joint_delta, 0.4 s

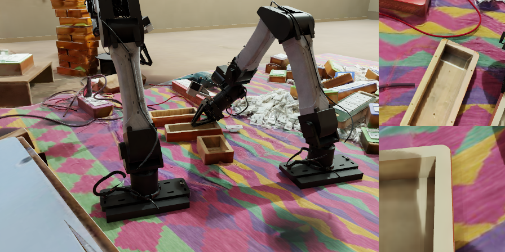R joints 16 117 64 -16 -50 -54, 349 5 33, 1 80 -60, 98 -12 -15, 11. L joints 5 118 116 -75 47 65, 443 146 228, 22 -71 -67, -93 -37 9, 39. Camera -664 317 462, 89 -26 -38, -28 -96 0

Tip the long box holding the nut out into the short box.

R499485506472504495529 L500500500500500500501
